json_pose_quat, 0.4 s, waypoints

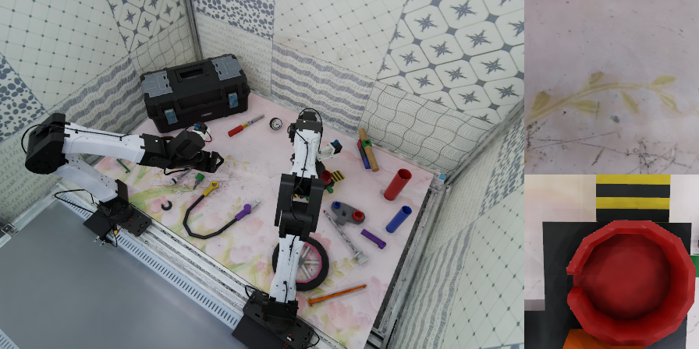R 427 -173 102, 17 -19 -97, -53 -84 7, 35. L 296 151 110, 70 -7 -71, 12 -97 22, 87. Camera -131 -339 964, 46 30 -84, 54 -84 0
{"right": {"position": [0.427, -0.173, 0.102], "rotation": [0.067, 0.954, -0.272, 0.110], "gripper": 0.035}, "left": {"position": [0.296, 0.151, 0.110], "rotation": [0.080, 0.920, 0.099, 0.370], "gripper": 0.087}}

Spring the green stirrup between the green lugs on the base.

{"right": {"position": [0.427, -0.147, 0.131], "rotation": [0.024, 0.978, -0.142, 0.151], "gripper": 0.000}, "left": {"position": [0.266, 0.217, 0.103], "rotation": [0.015, 0.913, 0.225, 0.341], "gripper": 0.088}}
